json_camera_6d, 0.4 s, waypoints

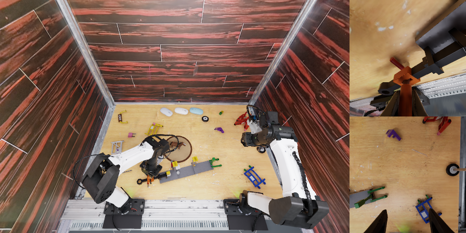R 380 128 765, 0 28 96, 100 1 0, 59. L -132 320 805, -14 78 61, 86 40 -31, 15. Camera 911, 0 -62 -78
{"right": {"position": [0.380, 0.128, 0.765], "rotation": [0.008, -0.961, 0.276, 1.000, 0.008, 0.001], "gripper": 0.059}, "left": {"position": [-0.132, 0.320, 0.805], "rotation": [0.487, -0.479, 0.731, 0.863, 0.396, -0.315], "gripper": 0.015}}

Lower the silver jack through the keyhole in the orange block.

{"right": {"position": [0.380, 0.128, 0.765], "rotation": [0.008, -0.961, 0.277, 1.000, 0.008, 0.001], "gripper": 0.060}, "left": {"position": [-0.132, 0.319, 0.804], "rotation": [0.486, -0.478, 0.731, 0.863, 0.396, -0.314], "gripper": 0.032}}
